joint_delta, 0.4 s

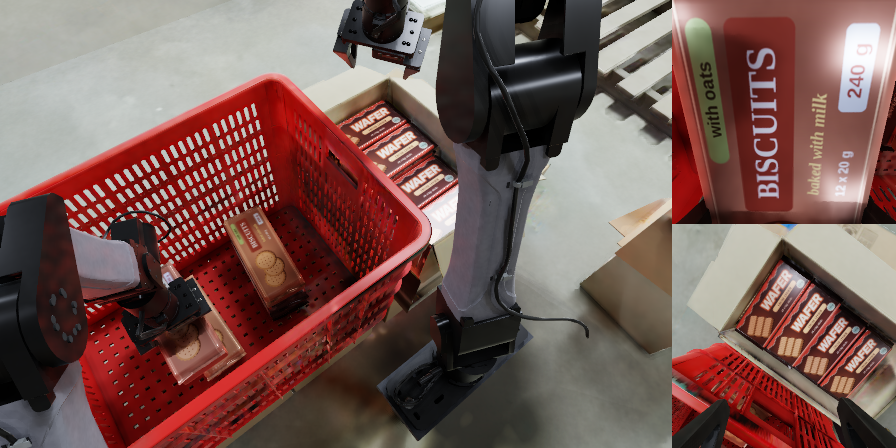R joints -23 112 99 -62 7 30, 394 -383 451, 19 -20 -96, -81 -59 -4, 81. L joints -19 132 63 -17 -1 -19, 336 90 182, 6 0 -100, -1 -100 0, 76. Camera -6 2 911, 40 -30 -87, -60 -80 0

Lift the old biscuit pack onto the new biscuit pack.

R474592503545566680499 L472607548599481455495
